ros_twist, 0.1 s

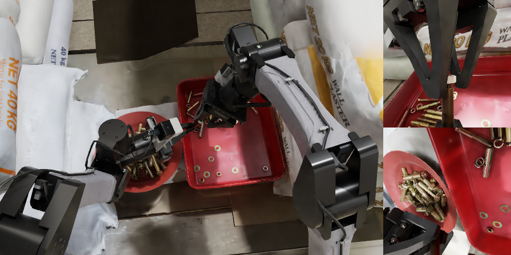R 405 -75 244, -3 56 -83, -31 -80 -52, 34. L 400 -35 217, 35 -93 -12, -91 -31 -28, 9. Camera 52 -21 934, 44 -3 -90, -10 -99 -2

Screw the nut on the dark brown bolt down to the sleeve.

right_twist: {linear: {x: 0.001, y: 0.000, z: -0.004}, angular: {x: 0.05, y: -1.18, z: 1.66}}
right_gripper: {position: 0.035}
left_twist: {linear: {x: -0.003, y: 0.000, z: -0.001}, angular: {x: 0.05, y: 0.01, z: -0.04}}
left_gripper: {position: 0.000}
